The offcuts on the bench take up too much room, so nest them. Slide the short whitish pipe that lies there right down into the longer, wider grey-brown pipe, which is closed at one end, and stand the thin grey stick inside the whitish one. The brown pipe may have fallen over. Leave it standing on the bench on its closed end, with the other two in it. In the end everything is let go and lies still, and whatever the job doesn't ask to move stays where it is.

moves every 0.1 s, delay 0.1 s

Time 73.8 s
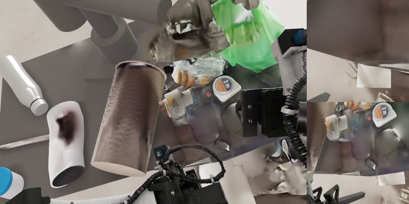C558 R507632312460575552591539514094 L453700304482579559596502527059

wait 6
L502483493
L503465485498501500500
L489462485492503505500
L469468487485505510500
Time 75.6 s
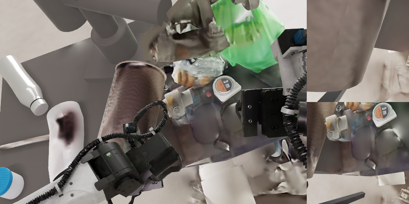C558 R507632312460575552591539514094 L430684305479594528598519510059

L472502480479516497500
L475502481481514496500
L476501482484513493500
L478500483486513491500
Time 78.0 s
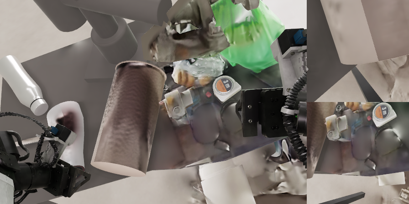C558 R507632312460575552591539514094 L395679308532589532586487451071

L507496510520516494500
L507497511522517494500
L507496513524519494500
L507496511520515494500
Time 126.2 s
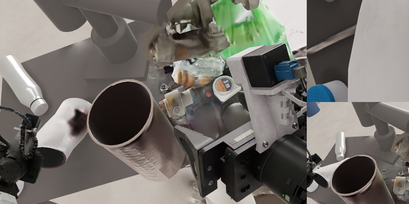C558 R489591293437528572577537552094 L367664318465577553580554474012

L520437532507525517490
L521438531507525516490
L521438529507524516490
L522438529507524516490
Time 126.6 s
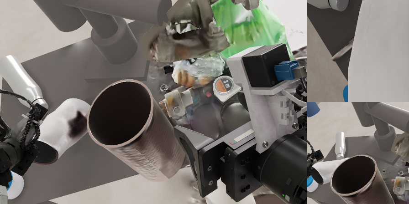C558 R489591293437528572577537552094 L369652321458575551561565454012

L523439528507524516490
L523440527507523515490
L524441525506523515490
L525441525506523514490
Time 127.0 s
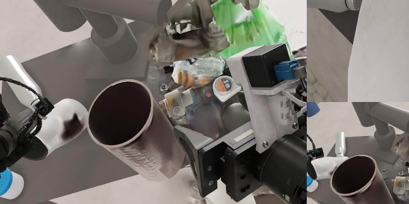C558 R489591293437528572577537552094 L371640323451570551537570439012

L526441524506523514490
L526442522506522514490
L528443520506522514490
L529444519505523514490
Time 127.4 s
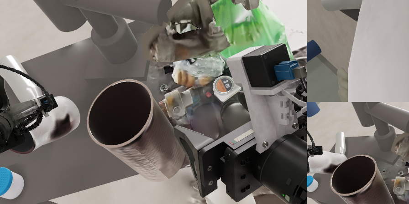C558 R489591293437528572577537552094 L375627326445563555511570429012

L531445517505523514490
L531446516505523513490
L534447513505523513490
L535447512504523512490
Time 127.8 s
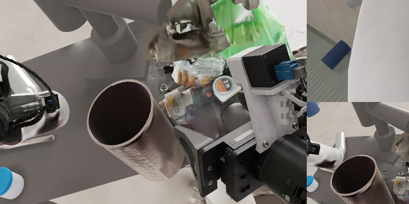C558 R489591293437528572577537552094 L381613327443555561483565426012

L537449509504524512490
L537451507504524511490
L539454503504525511490
L541456502504526510490
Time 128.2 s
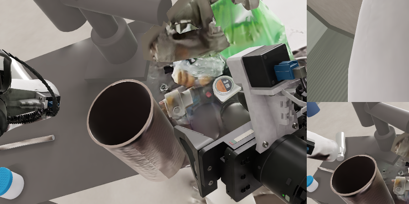C558 R489591293437528572577537552094 L390599328445545571456556430012

L542458500504527509490
L543460498504527508490
L533472499503521503490
L523484501503515499490
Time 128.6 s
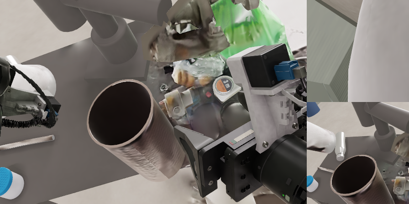C558 R489591293437528572577537552094 L400587327456536582434549443012

L515495503501510496490
L514498503501509494490
L515497505502509492490
L516496505503509491490
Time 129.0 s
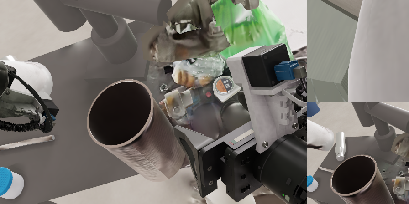C558 R489591293437528572577537552094 L400587326455536582432545442012

L516496505503509491490
L515496505503508491490
L514496505503507491490
L512497506503506492490
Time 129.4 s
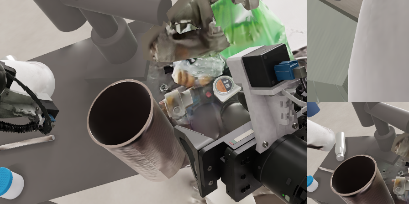C558 R489591293437528572577537552094 L401586326458537583431547445012

L511499506502505494490
L508500505501503497490
L504501503
L501502501
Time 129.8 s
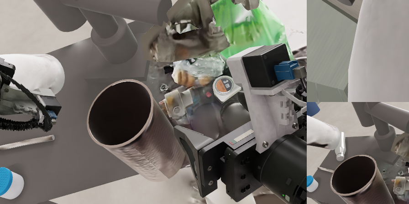C558 R489591293437528572577537552094 L403586327464537586432552449012

L501502501
hold
hold
hold
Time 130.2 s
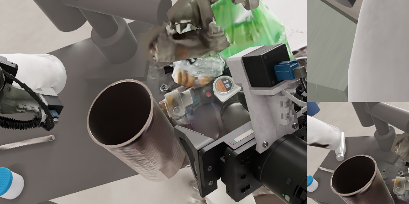C558 R489591293437528572577537552094 L404586327464537585431551449012

hold
L498499499
L498499499
L498499499
L498499499
L502495485502506499490
L505490472503513498490
L504489468504514498490
L500484466506512493490
L500482469508511489490
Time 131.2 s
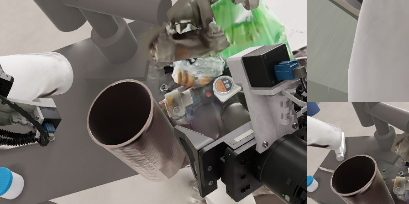C558 R489591293437528572577537552094 L407582320477533592427557461012

L505481476509511485490
L507481480509509482490
L510484483507511482490
L515485485506513483490
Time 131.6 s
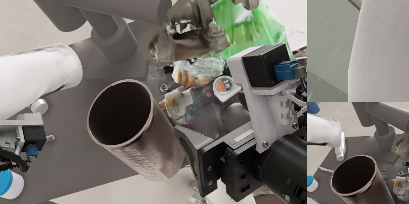C558 R489591293437528572577537552094 L411575313497525597433571479012

L518494485503516491490
L521499485502518498490
L519504485501518504490
L519506487500517508490
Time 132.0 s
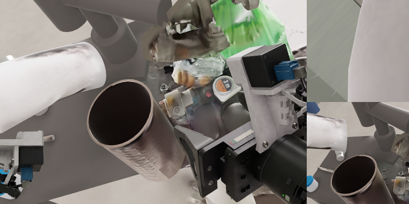C558 R489591293437528572577537552094 L418575308519523595432573496012

L520509489499516512490
L522514489498517516490
L523522492497514518490
L524527494495511517490
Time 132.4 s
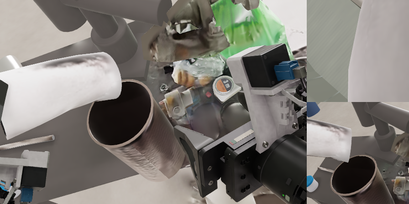C558 R489591293437528572577537552094 L425577305531526592425565507012

L517522496495507513490
L514520498495505511490
L512519498495504510490
L513521499495503510490
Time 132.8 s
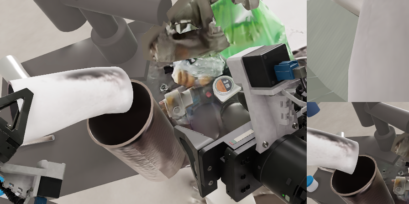C558 R489591293437528572577537552094 L430582305533532589418557510012

L510516498496502508490
L507514498496502506490
L506512498496502506490
L507513499496502506490
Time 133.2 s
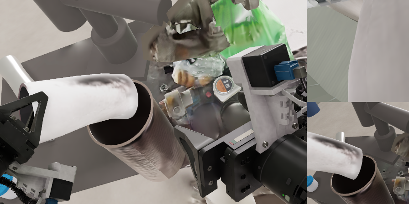C558 R489591293437528572577537552094 L432586305532535588415553510012

L507514499496501507490
L508515499496501507490
L509515499496501508490
L506512499497501506490
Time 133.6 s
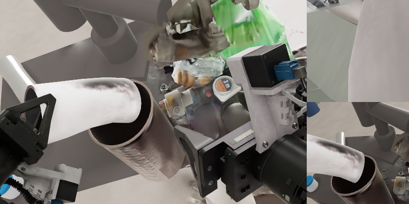C558 R489591293437528572577537552094 L434588305531538587414549509012

L505509499497501505490
L504508499497501504490
L503507498497501504490
L503507498497501504490
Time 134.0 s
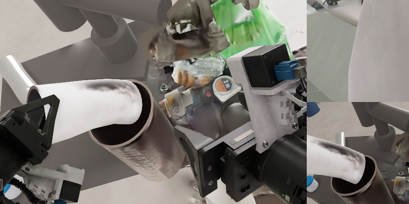C558 R489591293437528572577537552094 L434588305531538587413549509012

L503507499498501504490
L502507499498500504490
L501506499498500504490
L500504499498500503490
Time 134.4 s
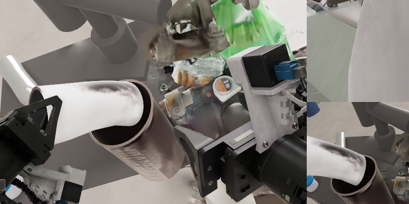C558 R489591293437528572577537552094 L435590305531540586412547509012

L499502499
hold
hold
L499498499
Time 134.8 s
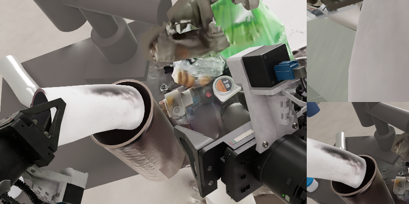C558 R489591293437528572577537552094 L435591305531541586412546510012

L499498499
L499498499
L499498499
L499498499
L499498499
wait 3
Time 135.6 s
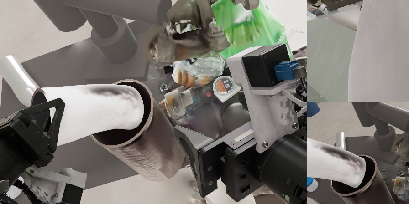C558 R489591293437528572577537552094 L435590305531541586412546510012

hold
L505506503499499503490
L510512506498498506490
L514518508497498509490
L516523509496498511490
L518525510495498511490
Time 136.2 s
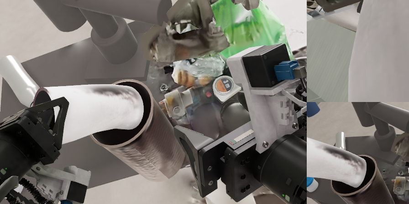C558 R489591293437528572577537552094 L437593307527544586409541507012

L518525511494498511490
L518526512493497510490
L514525512493497508490
L513526514492496508490
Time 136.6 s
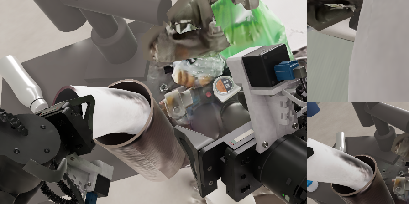C558 R489591293437528572577537552094 L443601311519552583405531502012

L513527515491496507490
L512528517490496506490
L510528517489495505490
L508528517488494503490
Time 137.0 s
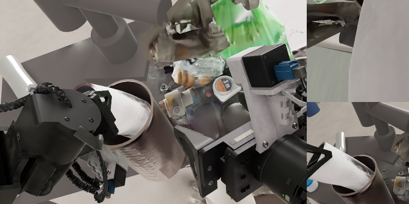C558 R489591293437528572577537552094 L446608316510561579403525493012

L508529517488494502490
L506529516488493501490
L504529516488491499490
L502531515488489499490
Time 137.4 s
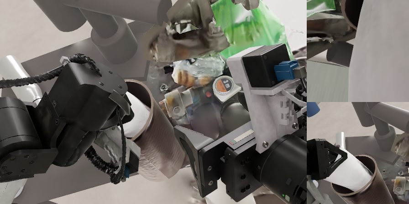C558 R489591293437528572577537552094 L447616322503569572404521483012

L502533515489488499490
L502533513489487499490
L501533512490486499490
L500532510492485498490
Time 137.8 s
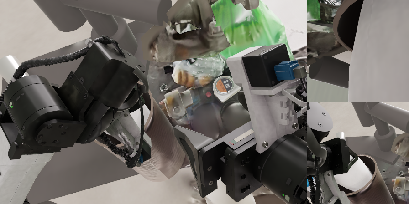C558 R489591293437528572577537552094 L447624328495576565407519470012

L499533509492484499490
L498532508493483499490
L497533508494482500490
L496532506495482500490
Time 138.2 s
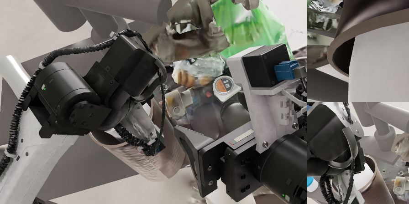C558 R489591293437528572577537552094 L447632331486579560412518455012

L494531504495482500490
L491528503497481500490
L490526502498482501490
L490520500498486502490
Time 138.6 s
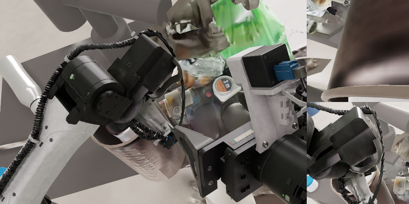C558 R489591293437528572577537552094 L446639333479581555421519442012

L489517500499486502490
L487515500499487502490
L487516499499487502490
L489514499498490503490
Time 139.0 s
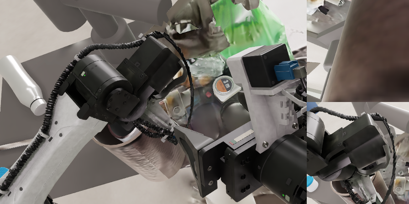C558 R489591293437528572577537552094 L445642333476582552428521434012

L488513498498490503490
L487513498498489503490
L487515497498488502490
L488514497498489503490
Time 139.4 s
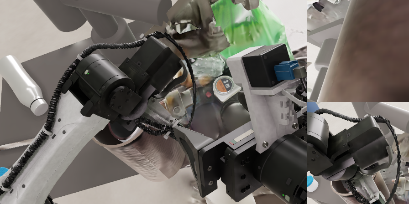C558 R489591293437528572577537552094 L444644334473582551434523429012

L489512496497492504490
L491510496497495504490
L492510496497496505514
L492510496497497505511
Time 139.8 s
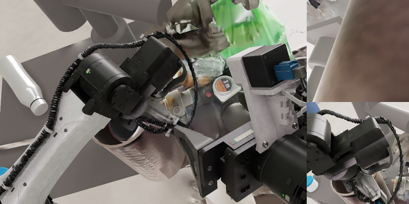C558 R489591293437528572577537552094 L443644334472582550437524426013

L492510496496497505509
L495510495496498503500
L497509496496499502500
L499507496496500502500
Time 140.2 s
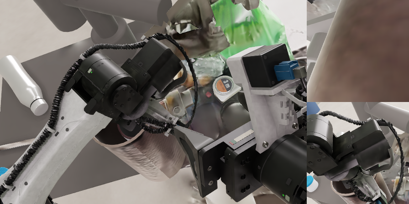C558 R489591293437528572577537552094 L441645334468581550439523425023

L500506496496500501500
L501505496496501501500
L501505496496501501500
L501505496496501501500
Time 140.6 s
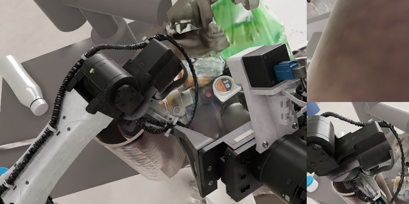C558 R489591293437528572577537552094 L441646334468581550439523424023

L500504496497501501500
L499502496
L499501496
L499501496
